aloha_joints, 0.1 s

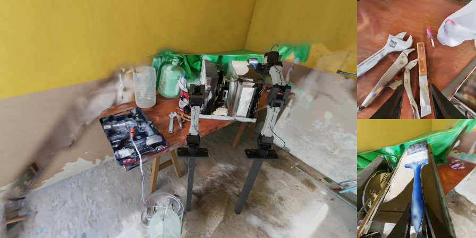R joints -9 104 123 -45 -12 7, 509 -276 417, 90 7 -43, -2 -98 -20, 25. L joints -4 102 65 -25 -22 -49, 415 267 82, 45 35 -82, 74 -66 12, 52. Camera -818 308 874, 82 2 -58, 3 -100 1
[-0.065, 1.783, 1.127, -0.438, -0.386, -0.847, 0.56, -0.162, 1.820, 2.153, -0.794, -0.218, 0.121, 0.27]

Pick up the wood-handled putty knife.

[-0.065, 1.783, 1.127, -0.438, -0.386, -0.847, 0.56, -0.154, 1.883, 2.237, -0.815, -0.221, 0.151, 0.00]
